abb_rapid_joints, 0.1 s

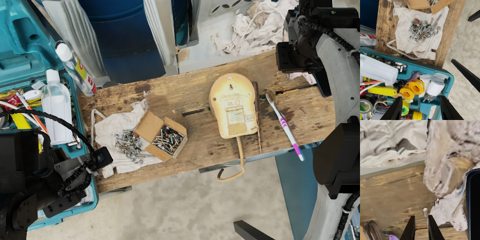R joints -13 139 123 -72 0 -4, 469 -358 32, 4 -1 -100, -16 -99 0, 18. L joints -10 88 81 -69 7 64, 310 172 175, 22 -16 -96, -95 -27 -17, 50. Camera 245 -28 818, 19 -4 -98, -22 -98 0
T_ROB_R: MoveAbsJ [-13.0,139.4,122.9,-71.5,0.1,-3.9], vmax, fine, tool0;
T_ROB_R: g_MoveTo 17.5;
T_ROB_L: MoveAbsJ [-10.3,87.6,81.0,-69.1,7.1,64.2], vmax, fine, tool0;
T_ROB_L: g_MoveTo 50.2;

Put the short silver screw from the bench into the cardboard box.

T_ROB_R: g_MoveTo 24.2;
